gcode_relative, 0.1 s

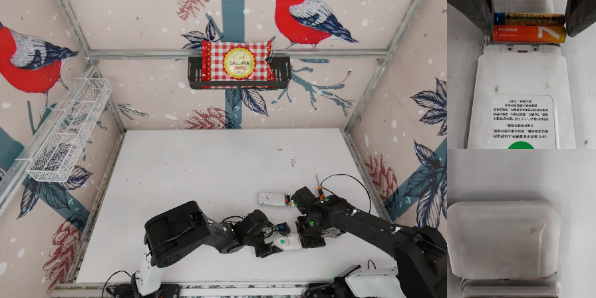R 168 -219 32, 0 0 -100, -100 -8 0, 44. L 165 -127 17, 6 -79 -60, -100 -8 1, 54. Camera -126 70 885, 64 -1 -77, -1 -100 0

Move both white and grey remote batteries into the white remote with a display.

T1 G91 G1 X-0.2 Y-0.4 Z0.3 A0.0 B0.0 C-0.2 S39.4
T2 G91 G1 X0.0 Y0.0 Z0.0 A0.0 B0.0 C0.0 S42.1
